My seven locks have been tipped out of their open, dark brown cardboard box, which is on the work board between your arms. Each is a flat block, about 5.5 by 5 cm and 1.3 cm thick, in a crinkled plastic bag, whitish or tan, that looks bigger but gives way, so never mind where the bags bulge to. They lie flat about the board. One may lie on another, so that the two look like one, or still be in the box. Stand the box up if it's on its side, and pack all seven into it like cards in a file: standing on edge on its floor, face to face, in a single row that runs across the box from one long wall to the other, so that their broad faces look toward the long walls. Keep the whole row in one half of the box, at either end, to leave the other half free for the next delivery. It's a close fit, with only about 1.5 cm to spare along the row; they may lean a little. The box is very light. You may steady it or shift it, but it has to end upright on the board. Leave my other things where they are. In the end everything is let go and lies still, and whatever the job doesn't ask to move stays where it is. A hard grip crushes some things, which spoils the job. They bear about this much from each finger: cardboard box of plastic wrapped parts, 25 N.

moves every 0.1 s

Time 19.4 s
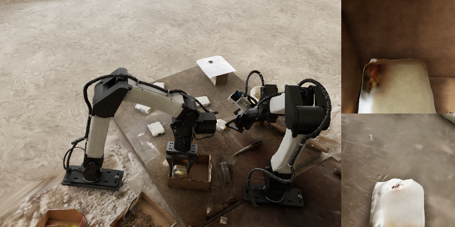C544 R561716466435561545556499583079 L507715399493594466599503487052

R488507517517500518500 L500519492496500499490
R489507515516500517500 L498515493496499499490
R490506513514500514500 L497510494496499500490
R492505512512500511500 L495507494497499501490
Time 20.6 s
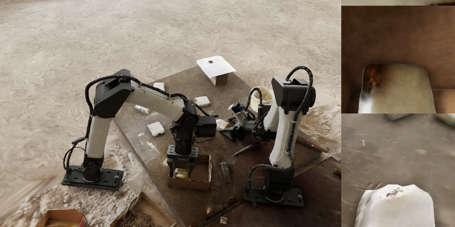C544 R557728469425541552557499582079 L508718398494594465599501487052

R498508499 L495507494497499501490
R498510498 L495507494497499501490
R498510497 L495507494497499501490
R499510497497501500500 L495507494497499501490
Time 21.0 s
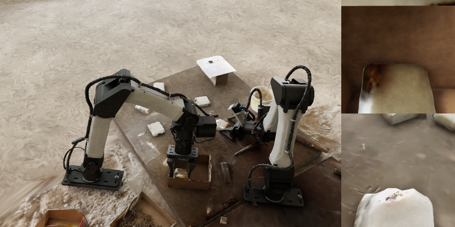C544 R556728469424539553557498582079 L508718398494594465599501487052

R500510497496501500500 L495507494497499501490
R500510497496501499500 L495507494497499502490
R499510497496501499500 L495506494497499502490
R499510497496501499500 L495506494497499501490
R500510497496501499500 L495506494497499501490
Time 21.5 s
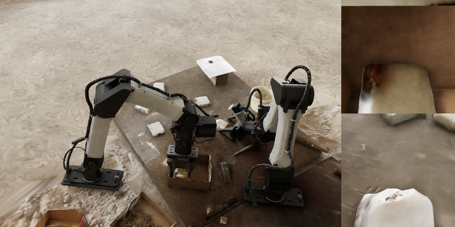C544 R556728469424539553557499582079 L508718398494594465599501487052

R501509497496501499500 L495507494497499501490
R501509497496501499500 L495507494497499501490
R502509497496501499500 L495506494497499501490
R502509497496501499500 L495506494497499501490
